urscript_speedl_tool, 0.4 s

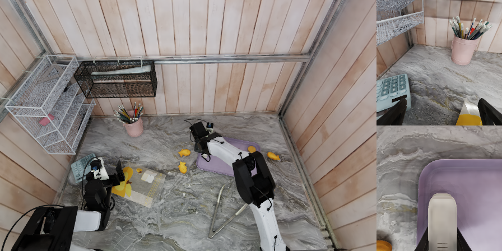R 76 858 564, 11 86 51, 97 2 -23, 27. L -363 780 423, -17 19 97, 98 -5 18, 93. Camera 894, -1 77 64, 100 2 0

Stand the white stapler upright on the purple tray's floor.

speedl(in_tool([-0.007, 0.001, 0.008, -0.01, -0.02, -0.01]), a=5) # right
rq_move(145) # right
speedl(in_tool([0.000, 0.000, 0.000, 0.00, 0.00, 0.00]), a=5) # left
rq_move(0) # left
